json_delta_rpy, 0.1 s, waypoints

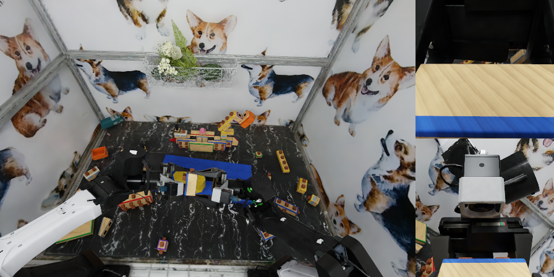R 206 -14 301, -1 99 15, 77 -9 63, 64. L 236 7 265, 19 -92 -34, -78 7 -62, 64. Camera -49 -51 803, 65 0 -76, 2 -100 2

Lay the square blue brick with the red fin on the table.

{"right": {"position": {"x": 0.3, "y": 0.0, "z": 0.1}, "rotation": {"roll": 0.2, "pitch": -0.2, "yaw": 0.5}, "grip": 0.84}, "left": {"position": {"x": -1.9, "y": -1.0, "z": -0.3}, "rotation": {"roll": -0.1, "pitch": 0.1, "yaw": -0.1}, "grip": 0.25}}
